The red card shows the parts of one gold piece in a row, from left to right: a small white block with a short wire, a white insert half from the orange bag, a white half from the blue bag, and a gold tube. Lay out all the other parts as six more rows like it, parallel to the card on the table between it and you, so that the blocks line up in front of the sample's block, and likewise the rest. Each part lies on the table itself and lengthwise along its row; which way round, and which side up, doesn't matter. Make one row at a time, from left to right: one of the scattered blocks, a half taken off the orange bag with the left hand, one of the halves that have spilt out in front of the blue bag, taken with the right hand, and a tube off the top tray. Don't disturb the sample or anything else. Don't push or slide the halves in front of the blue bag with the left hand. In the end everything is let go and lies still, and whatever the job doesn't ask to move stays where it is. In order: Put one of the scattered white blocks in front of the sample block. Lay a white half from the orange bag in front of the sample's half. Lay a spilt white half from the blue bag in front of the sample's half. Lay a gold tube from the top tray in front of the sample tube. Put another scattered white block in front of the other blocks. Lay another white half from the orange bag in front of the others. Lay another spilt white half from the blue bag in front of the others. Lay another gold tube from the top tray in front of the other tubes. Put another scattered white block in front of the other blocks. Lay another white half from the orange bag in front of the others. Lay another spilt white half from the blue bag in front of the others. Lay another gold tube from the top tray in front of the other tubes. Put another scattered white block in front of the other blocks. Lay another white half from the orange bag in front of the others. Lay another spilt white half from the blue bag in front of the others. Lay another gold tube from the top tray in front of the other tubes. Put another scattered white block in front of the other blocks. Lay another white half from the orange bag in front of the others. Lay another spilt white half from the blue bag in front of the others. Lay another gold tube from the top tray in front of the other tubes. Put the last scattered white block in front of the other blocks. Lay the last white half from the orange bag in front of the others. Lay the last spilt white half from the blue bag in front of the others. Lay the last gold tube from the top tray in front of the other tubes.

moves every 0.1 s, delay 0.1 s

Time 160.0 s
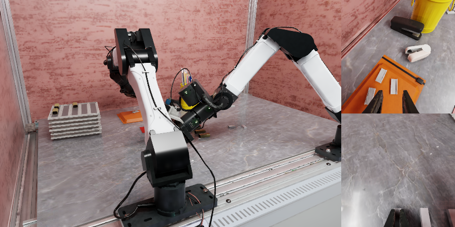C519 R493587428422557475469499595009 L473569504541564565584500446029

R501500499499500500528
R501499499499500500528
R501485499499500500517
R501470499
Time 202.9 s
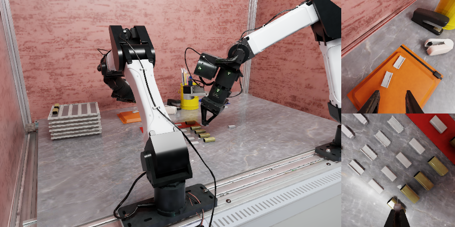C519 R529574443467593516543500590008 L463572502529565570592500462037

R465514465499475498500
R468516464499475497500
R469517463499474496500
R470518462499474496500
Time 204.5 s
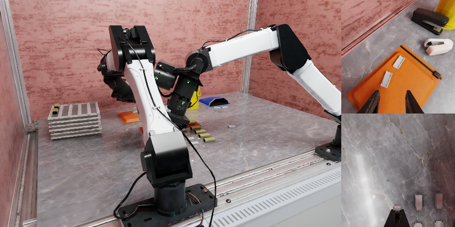C519 R497579419463593493473497596008 L463572502529565570592500462037

R503530497498497496500
R503530499498498496500
R503530499498498496500
R504530499498498496500
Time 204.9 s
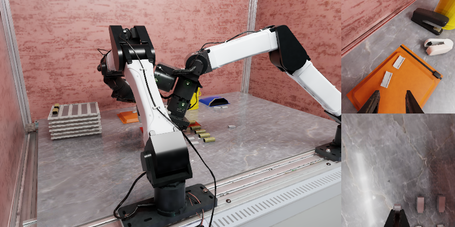C519 R496580419464593492470497595008 L463572502529565570592500462037

R504529498498499496500
R504528496498499496500
R504527495498499496500
R504526495498499496500
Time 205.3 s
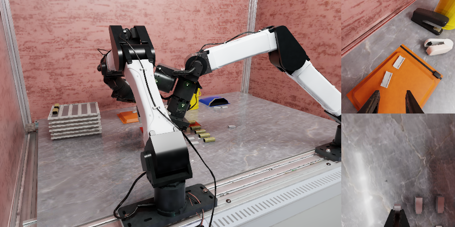C519 R496581420464593492470496595008 L463572502529565570592500462037

R504524495498499496500
R503515496498499497500
R500504497
R499499498
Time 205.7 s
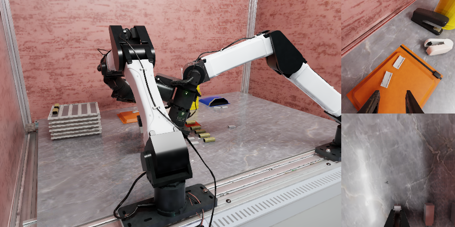C519 R498588419468594490469499595008 L463572502529565570592500462037

hold
hold
hold
R499498500500500501526
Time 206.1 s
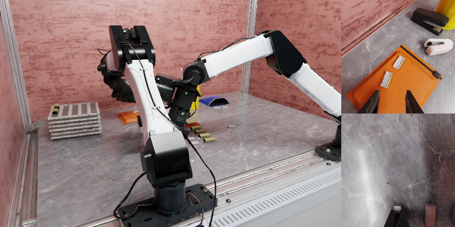C519 R498588419467594489469500595008 L463572502529565570592500462037

R499497500500500501526
R500486500500500500516
R501475500
R507468508500502501500
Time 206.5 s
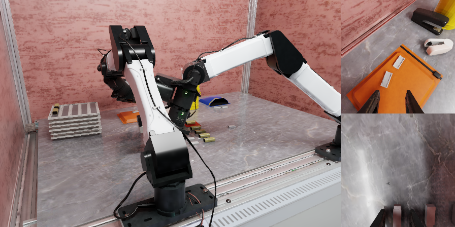C519 R497587419467594489469500595033 L463572502529565570592500462037

R514466516500504502500
R525471526500506502500
R526467534500507505500
R522466537500508509500
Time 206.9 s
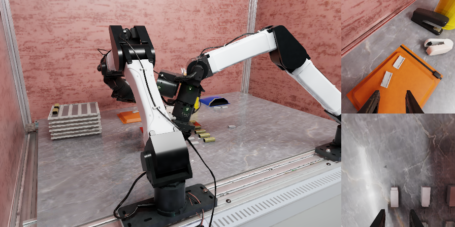C519 R504585423471595490472501596033 L463572502529565570592500462037

R518468536500508511500
R518473534500507511500
R517476533500506510500
R518477534500506510500
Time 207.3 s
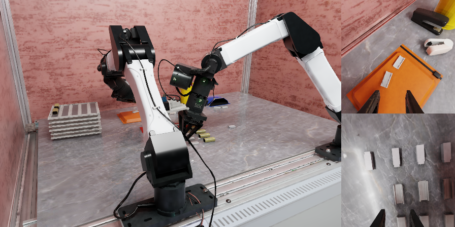C519 R513582435467594492480501598033 L463572502529565570592500462037

R518477534500506510500
R519477534501506510500
R519477534501506511500
R518478535501506511500
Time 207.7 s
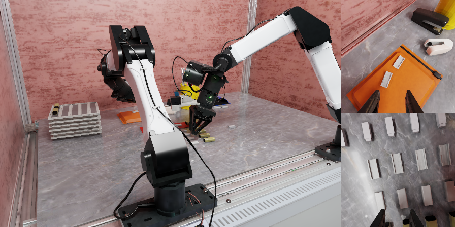C519 R522581446463593494488502599033 L463572502529565570592500462037

R518479535501506510500
R517480536502506510500
R517481536502506509500
R518481536502506509500
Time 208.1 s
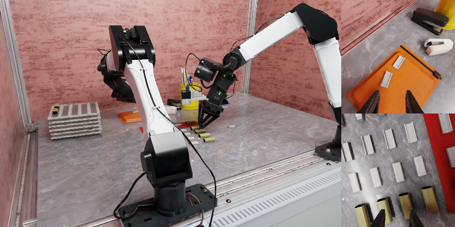C519 R530581457459591497496502600033 L463572502529565570592500462037

R517480537502506509500
R517481537502505509500
R517481537503505509500
R516482536503505508500
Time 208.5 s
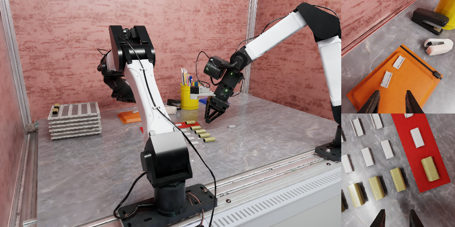C519 R537580470455589501504502600033 L463572502529565570592500462037

R517483536503505508500
R515482537503505508500 L501502504
R516482538503505508500 L501503508
R515482538503505508500 L503505512
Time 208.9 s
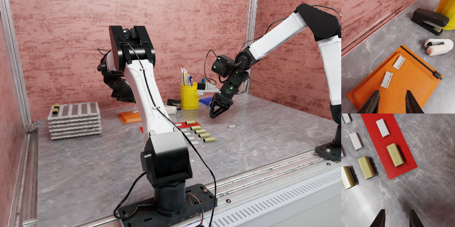C519 R543580482452587505512502599033 L463572502529564571592500462037

R514483538503505508500 L505508512
R512484539503505507500 L508509511
R511485540503505507500 L511509510
R509486543504505507500 L511510511
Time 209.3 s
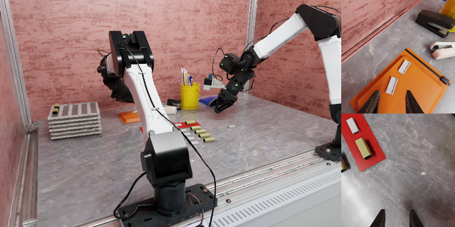C519 R549578494448585509520501598033 L462574506529564571593500462037

R509489543503505506500 L509511511
R509490543503505506500 L506512510
R508489543503505506500 L504514507499500501500
R509489543503505506500 L503515505
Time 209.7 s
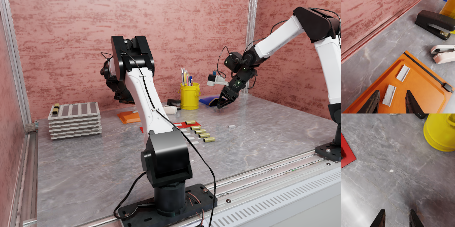C519 R554578508446583514527501596033 L464577509530564571592499461037

R509489543503505506500 L503514505
R509489542503505506500 L503512505
R507490537503505505500 L503508506
R505490530503503504500 L503505506
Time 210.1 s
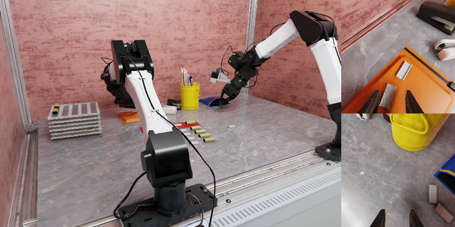C519 R558578521444581519534501594033 L464582509531565570592498461037

R503490524502503504500 L502504505
R502489521502503504500 L501505505
R503490518502503504500 L501506504
R503491516502503503500 L500506503
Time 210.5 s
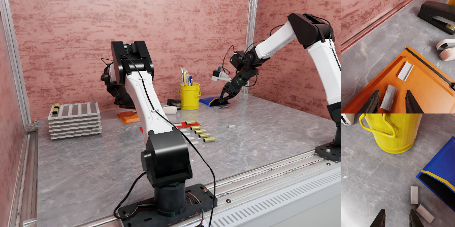C519 R560577528443579522537500593034 L464582510531564570592498461037

R502491515502502503500 L500504504
R500490515502502503500 L498503504
R500490515502502503500 L497503504
R501490514502503503500 L496503504
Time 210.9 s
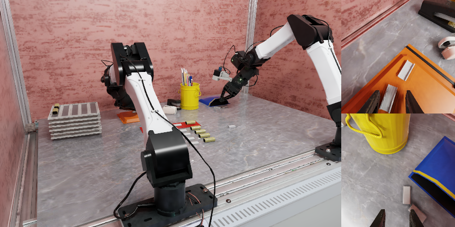C519 R561577531443578524538500592034 L464584510531565570592498461037

R502491512501503503500 L497503504
R501491510501502503500 L497502504
R499491508501502503500 L498501503
R499490507501501503500 L498500502
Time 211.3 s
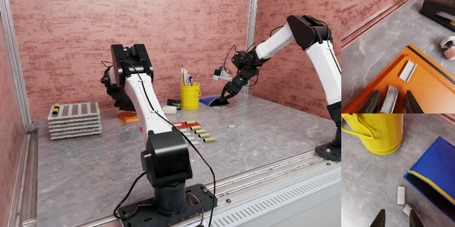C519 R562577533443578525540500592034 L463585510531564570592498461037

R498491506501501503500 L499500502
R498491506501501503500 L499501502
R499492505 L499500501
R500495503 L499500501
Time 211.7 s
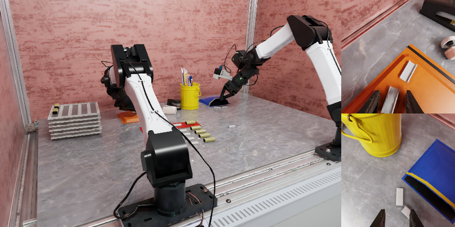C519 R561576534441577525540500592034 L463585510531564570592499461037

R500497502
R500498501
R499498501
R500498500
